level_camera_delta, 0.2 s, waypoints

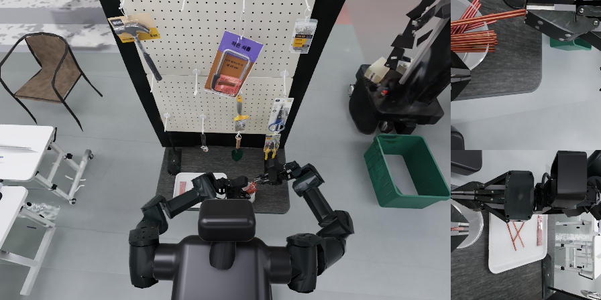R 144 1216 632, -81 58 3, 3 -2 100, 3. L 90 1300 579, 71 70 -3, -5 1 -100, 3. Camera 1394, -2 83 56, 100 2 0

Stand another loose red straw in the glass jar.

R487536499499501500497 L500500500500500500497
